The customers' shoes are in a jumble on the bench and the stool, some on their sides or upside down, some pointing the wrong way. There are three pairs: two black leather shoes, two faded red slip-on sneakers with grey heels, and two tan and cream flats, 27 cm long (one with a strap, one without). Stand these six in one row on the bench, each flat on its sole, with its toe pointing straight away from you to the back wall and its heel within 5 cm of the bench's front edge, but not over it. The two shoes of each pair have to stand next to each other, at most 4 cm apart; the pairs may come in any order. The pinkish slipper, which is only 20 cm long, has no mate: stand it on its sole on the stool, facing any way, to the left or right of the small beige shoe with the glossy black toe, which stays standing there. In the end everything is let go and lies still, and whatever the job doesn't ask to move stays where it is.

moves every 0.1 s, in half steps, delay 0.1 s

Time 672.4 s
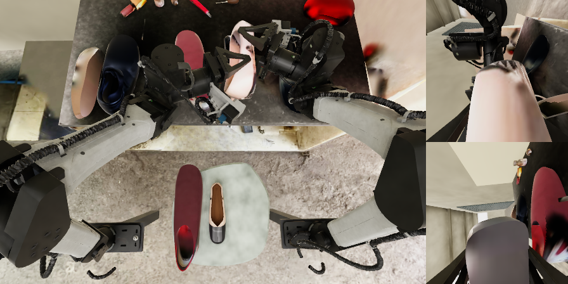C577 R514602338413502550500600495076 L520604320592511537492599492065

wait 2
R500502500500500500518
R500502500500500500518
R500502500500500500516
L501488502505500496490
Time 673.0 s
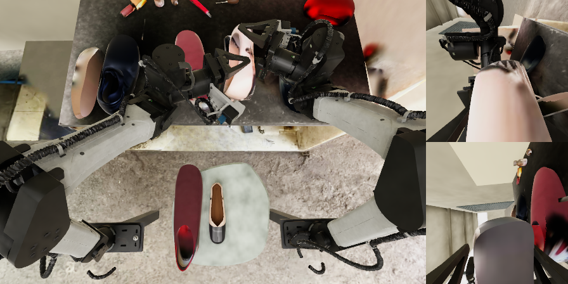C577 R514602338413502550500600496093 L520606319592513537490599490065

L501488502505500496490
L501486502505500496490
R515504495 L501488502505500496490
R530504492 L501488502505500496490
R557506483 L501488502505500496490
R583498476 L501488502505500496490
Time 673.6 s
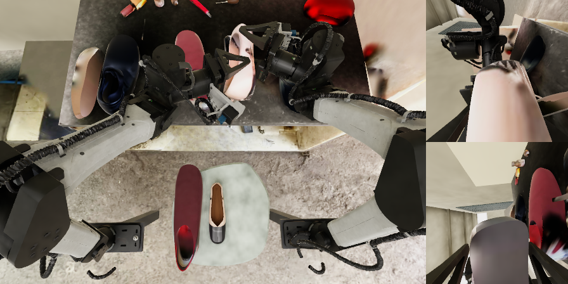C577 R516604338414503551500600494093 L520606319592513537490599490065

R592476460508492501500 L501488502505500496490
R592454447514486501500 L500486503505500496490
R582428429516488491500 L501488502505500496490
R573414413513494481500 L500492500
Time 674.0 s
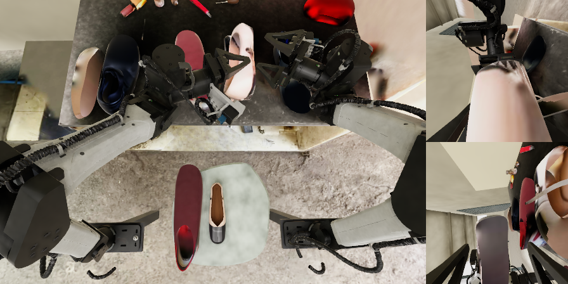C577 R532605335415504553501600493093 L520605319592512537490599491065

R567412400502504466500 L502494496495502494490
R566424396492514457500 L502498490486506493490
R565454398478518447500 L504502478468512491490
R569474409467524441500 L505504464453520485490
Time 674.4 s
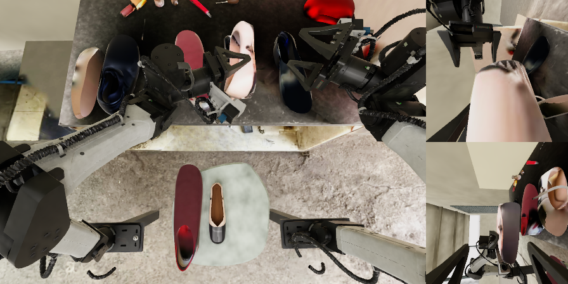C577 R544587321418511557516599504093 L520604319592510537493599489065

R574488412464524434500 L511506445433530484490
R578498401460522426500 L514510430419538483490
R582504390463516421500 L511518424409538489490
R582508384468510417500 L509526421401538493490
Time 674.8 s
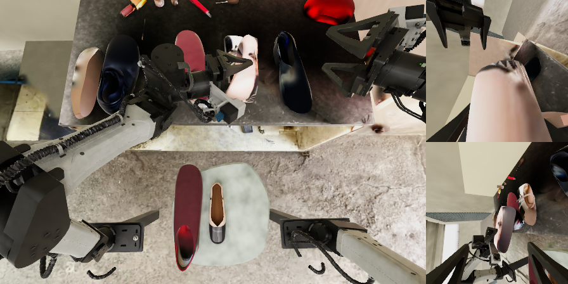C577 R554578313434538565545589495093 L523604313596510525500593463065

R584522383469500416500 L503536421396536502490
R583528386471494414500 L500542421394534509490
R587538396474484414500 L497554420392528516490
R586546407475476413500 L496556422392522522490
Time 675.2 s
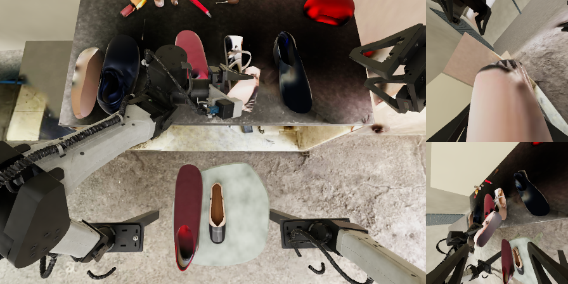C577 R566577301456564563577563489093 L523608304599515506494568427065

R584550422476470417500 L493562424394514528490
R577546436477468422500 L491566426397510531490
R567538452478470432500 L493570422400504534490
R559530462480474440500 L492574417401498538490
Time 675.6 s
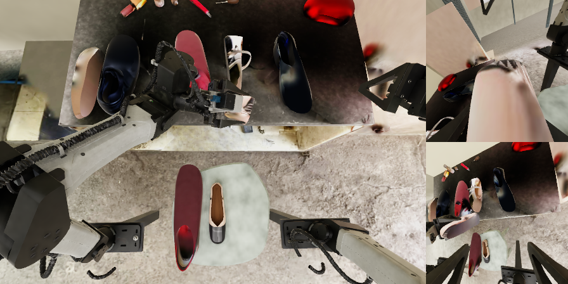C577 R577584292477581553596528498093 L522617296596526495488528405065

R548520469483482456500 L492580414405492543490
R536514474485486468500 L491586413407486549490
R523508478487494479500 L489594414412478557490
R514506480490498488500 L484602414415472563490
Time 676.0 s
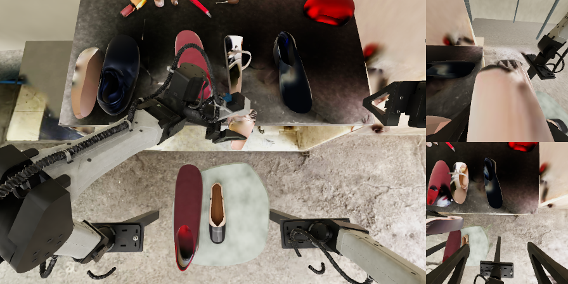C577 R583587289489587548599507509093 L523625287592538487491488401064

R510502481489502494500 L481604414421468568490
R506502482492502497500 L477604412424466571490
R506502482490502498500 L477604412429464574490
R503502482492502499500 L477604412432462577490
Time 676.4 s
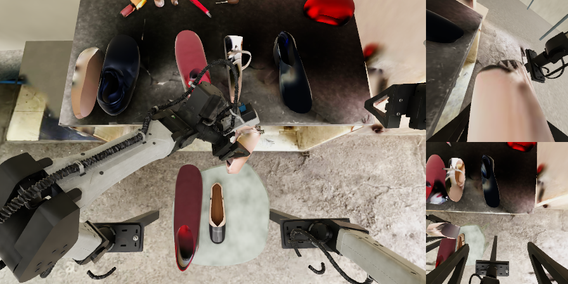C577 R585588289492588547599504510093 L525635277581557485512458410064

R503500485492502499500 L479604415435460580490
R502500490 L482604421439458582490
R502500493 L484610424441454585490
R500502497 L476618420441452588490
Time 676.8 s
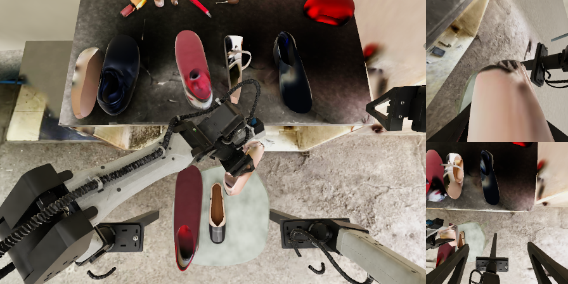C577 R585587287493589544599503510093 L528643266564575482542447426064

L472618416444448591490
L469614416447448591490
L469612416452444592490
L466610415455442592490
